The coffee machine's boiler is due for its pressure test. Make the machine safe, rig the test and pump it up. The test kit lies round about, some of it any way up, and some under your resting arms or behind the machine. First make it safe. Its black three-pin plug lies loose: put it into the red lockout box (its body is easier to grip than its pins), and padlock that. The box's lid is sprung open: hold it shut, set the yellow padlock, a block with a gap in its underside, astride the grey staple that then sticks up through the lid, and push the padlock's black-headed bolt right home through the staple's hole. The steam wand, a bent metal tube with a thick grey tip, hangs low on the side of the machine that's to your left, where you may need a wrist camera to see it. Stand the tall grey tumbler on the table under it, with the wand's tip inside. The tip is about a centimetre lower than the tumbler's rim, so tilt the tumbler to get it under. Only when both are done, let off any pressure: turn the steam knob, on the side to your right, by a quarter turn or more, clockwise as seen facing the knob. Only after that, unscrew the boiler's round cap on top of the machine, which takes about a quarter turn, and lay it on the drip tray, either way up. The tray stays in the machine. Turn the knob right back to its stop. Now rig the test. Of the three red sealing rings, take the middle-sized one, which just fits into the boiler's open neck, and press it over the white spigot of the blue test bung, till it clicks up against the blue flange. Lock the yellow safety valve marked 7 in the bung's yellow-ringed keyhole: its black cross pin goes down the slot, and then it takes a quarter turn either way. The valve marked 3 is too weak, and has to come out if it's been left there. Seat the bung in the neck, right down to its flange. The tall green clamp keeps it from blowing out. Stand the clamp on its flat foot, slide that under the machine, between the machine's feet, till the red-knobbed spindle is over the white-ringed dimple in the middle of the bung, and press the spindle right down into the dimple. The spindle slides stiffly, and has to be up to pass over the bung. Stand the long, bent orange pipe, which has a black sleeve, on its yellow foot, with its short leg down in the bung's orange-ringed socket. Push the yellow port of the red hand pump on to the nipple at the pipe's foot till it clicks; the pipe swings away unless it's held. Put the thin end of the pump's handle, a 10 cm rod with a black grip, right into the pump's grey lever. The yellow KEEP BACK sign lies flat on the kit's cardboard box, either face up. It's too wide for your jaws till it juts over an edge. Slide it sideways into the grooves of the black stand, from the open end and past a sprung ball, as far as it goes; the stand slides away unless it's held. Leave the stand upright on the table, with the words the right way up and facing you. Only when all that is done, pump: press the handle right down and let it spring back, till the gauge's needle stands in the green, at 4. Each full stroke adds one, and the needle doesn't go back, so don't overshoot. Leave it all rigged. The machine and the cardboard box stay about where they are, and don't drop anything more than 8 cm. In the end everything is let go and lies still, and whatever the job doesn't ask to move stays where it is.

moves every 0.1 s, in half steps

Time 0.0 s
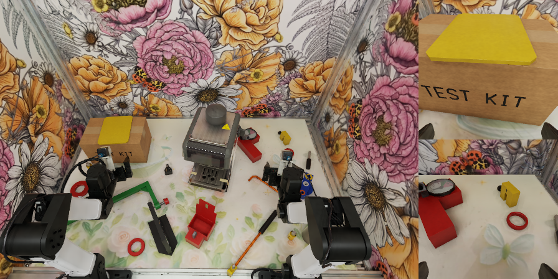C550 R571693380511534593599498489097 L407689382486528595599499515097

R498462490 L501464490
R500424480 L501426482
R495388468494498500500 L504392467493502499500
R495378462487496502500 L508378460487506499500
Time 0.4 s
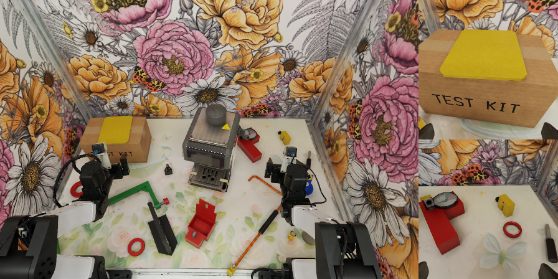C550 R571678378511530595599498489097 L407676379486525596599499514097

R489402451470492502500 L512400447469510498500
R485434438453490502500 L520436433452512498500
R482452430445488503500 L523458425441514498500
R480454423442488503500 L522464416436516497500
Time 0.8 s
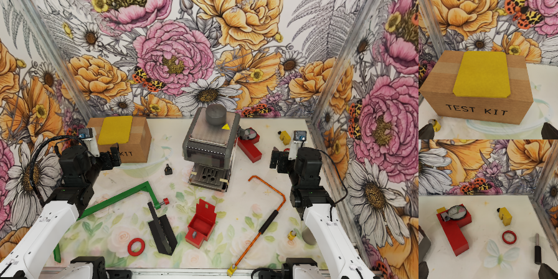C550 R569657372507539592600499492097 L409655373490535593599499511097

R480450420444486504500 L524460412436518497500
R478444416445486503500 L528454407439518497500
R484474432458490501500 L520482425455514498500
R489510451466492501500 L513512446465510499500
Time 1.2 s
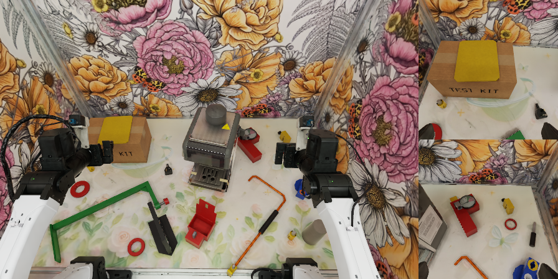C550 R567643364502553585600500497097 L412643364497552585600499505097

R494542469472496501500 L508540463473506499500
R494534480480496500500 L505528477483504500500
R496514490492498500500 L504508487492504500500
R497504494 L504500493
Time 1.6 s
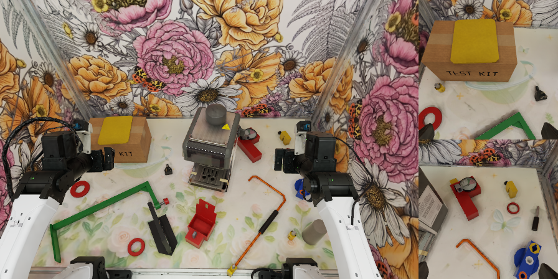C550 R567648361501561579600500498097 L412648361498561579600499503097

L504496496
L503492500
R497496500 L500488503
R499494501 L500490503
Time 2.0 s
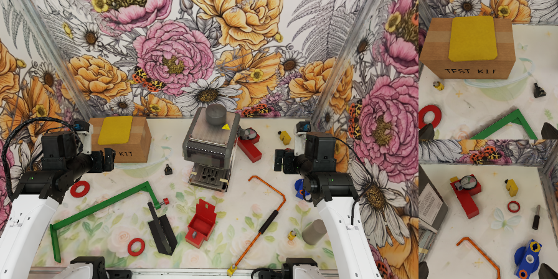C550 R566649360501562579600500499097 L413648360499562579600499502097

R499496501 L500494503
R499496501
R499496501
R500496500
R500496500
R500496500
R500500477486496497500 L500504477486504500500
R500504453470492496500 L500508453470508502500
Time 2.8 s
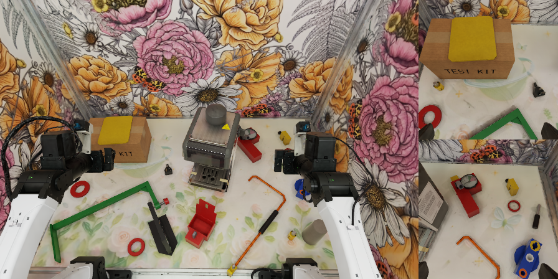C550 R566648359501563578600499500097 L413647359500563578600499501097

R500508434456488497500 L501512432455512504500
R503524422445488497500 L503522419446514504500
R503542416439488497500 L504534412441514504500
R504546418439490497500 L504542412442512503500
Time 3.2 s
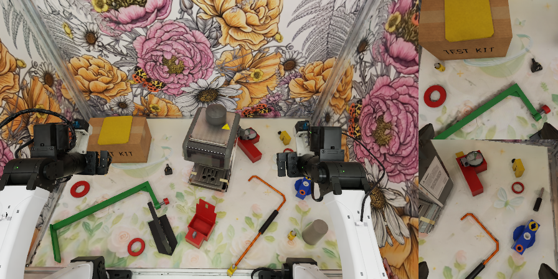C550 R565646352498574567600498506097 L413645353502575566600501496097

R503542425446492498500 L503538419448510502500
R502532443459494499500 L502530438463508501500
R503528450466496501500 L502524446469506501500
R503522456470496499500 L502520452472506501500
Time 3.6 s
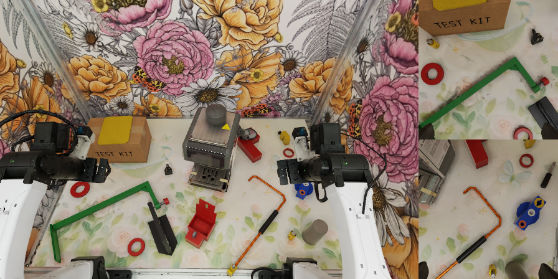C550 R565649344496586550599498511097 L413649345503586550600501491097

R505518460473498499500 L502516458475504501500
R504516465475498501500 L502514460476504499500
R504516465476498499500 L502514460476504499500
R505516466476498499500 L501512462477504500500
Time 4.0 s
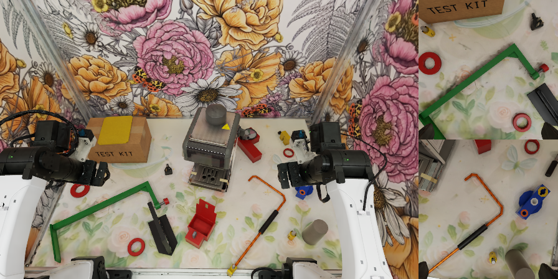C550 R565650340496590543599498514097 L414649341504590543599501489097

R505514466476500499500 L501512465479504499500
R505514474480500500500 L499510469483502500500
R505512480484502502500 L499510475487502499500
R505512483487502502500 L500508480490500499500
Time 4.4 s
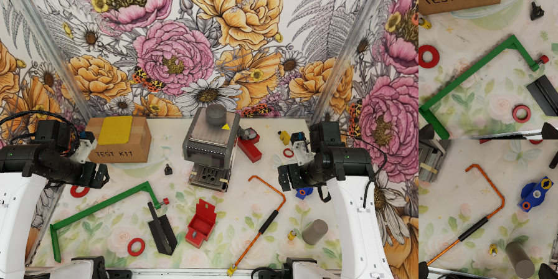C550 R565651338496592538599498515097 L414650339504592538599501487097

R504510487489502500500 L500508483492500500500
R503510489490502502500 L501506484493500499500
R504508490492502500500 L500506486493500499500
R503508491493502502500 L501506487493500499500
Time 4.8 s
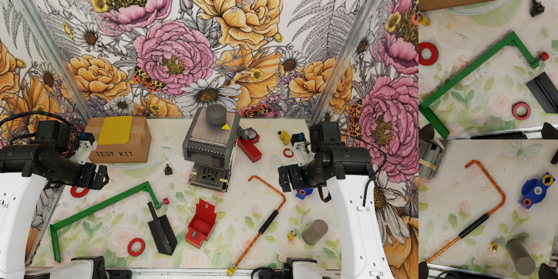C550 R566651337496593536599499514097 L414650338505593536599500487097

R503504494 L500504492
R501502496 L501502496
hold
hold
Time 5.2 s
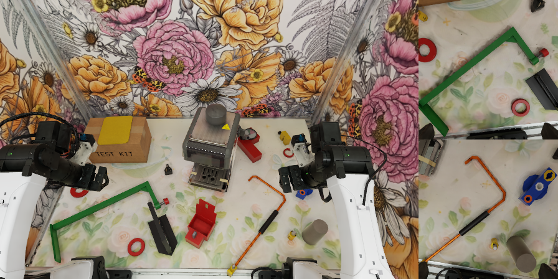C550 R566652336496594534599500514097 L414651337505594534599500487097

hold
hold
R508514527506498500460 L515520520497496500465
R515528551508496500460 L530538535494492500465
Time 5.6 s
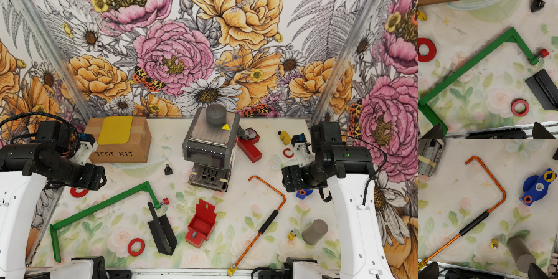C550 R566652337495594535599500514068 L415651338505594534599499487072

R521542573510496501474 L541556550492488500481
R516538568510494501495 L531552543493486502500
R516536573514492503500 L526552548494482503500
R517534577517492502500 L529552550496482502500
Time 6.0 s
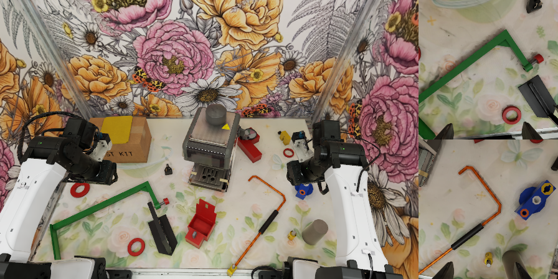C550 R569658346494593537599501515053 L421659344506596528600497490062

R522540587517492502500 L539560557494482503500
R516534573516492501500 L528552546494484503500
R514534575516492501500 L529552547496484504500
R514534578518492501500 L529554547496482504500
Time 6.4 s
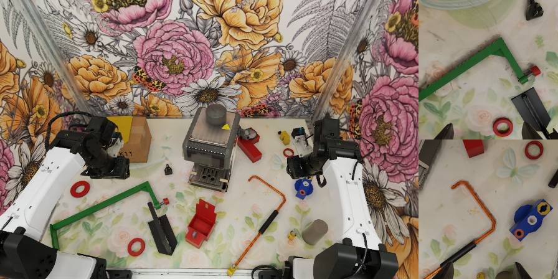C550 R572663354492591540598501518053 L426666350504597524600497496062

R519542587518492501500 L541562553493484504500
R516538570514494503500 L531554543494486503500
R517534572516494501500 L529550545494484503500
R517532577518494501500 L532546547497484503500
